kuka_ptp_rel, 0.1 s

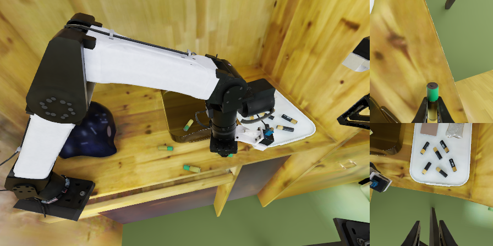R joints 40 52 55 -63 5 9, 177 -269 197, 43 25 -87, 50 -87 0, 26. L joints -68 136 111 -60 3 23, 173 -49 26, -1 -11 -99, -100 3 1, 14. Camera -77 -5 439, 64 17 -75, 17 -98 -7

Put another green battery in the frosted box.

R: GRIP(26.5)
L: PTP_REL {A1 0.44, A2 -0.40, A3 2.05, A4 -2.64, A5 -0.03, A6 -0.04}
L: GRIP(0.0)
